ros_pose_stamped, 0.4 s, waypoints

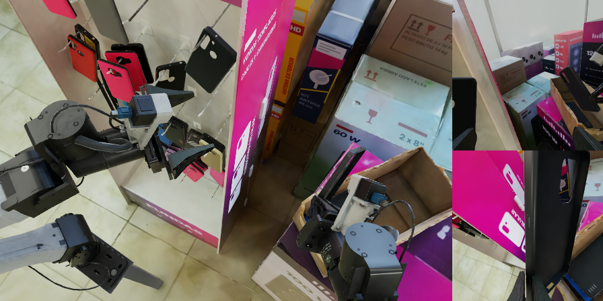R 300 -74 236, 69 53 -50, 38 -84 -38, 9. L 268 152 352, 80 -59 -4, -59 -79 -17, 91. Camera 65 -33 809, 37 24 -90, 54 -84 0
right_pose: {position: {x: 0.3003, y: -0.0743, z: 0.2357}, orientation: {x: -0.860, y: -0.088, z: -0.426, w: 0.265}}
right_gripper: {position: 0.0086}
left_pose: {position: {x: 0.2682, y: 0.1525, z: 0.3521}, orientation: {x: 0.663, y: -0.282, z: 0.674, w: 0.160}}
left_gripper: {position: 0.0911}

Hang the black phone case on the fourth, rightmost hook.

right_pose: {position: {x: 0.2646, y: -0.0387, z: 0.2673}, orientation: {x: -0.738, y: -0.244, z: -0.516, w: 0.359}}
right_gripper: {position: 0.0057}
left_pose: {position: {x: 0.2415, y: 0.1132, z: 0.3614}, orientation: {x: 0.616, y: -0.366, z: 0.613, w: 0.333}}
left_gripper: {position: 0.0919}
